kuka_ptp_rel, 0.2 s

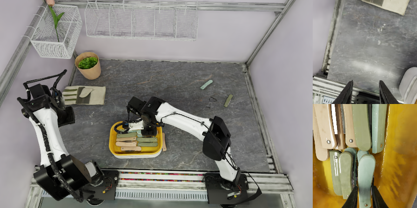R joints 60 122 109 -73 -3 -34, 205 74 116, -1 10 -100, 100 6 0, 23. L joints 32 73 69 -73 3 13, 215 427 192, 23 8 -97, 31 -95 0, 40. Camera -96 43 936, 48 -1 -88, 2 -100 2

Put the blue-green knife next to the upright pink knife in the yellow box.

R: PTP_REL {A1 -0.67, A2 -0.87, A3 4.49, A4 -4.51, A5 0.17, A6 1.20}
R: GRIP(39.1)
L: GRIP(39.6)
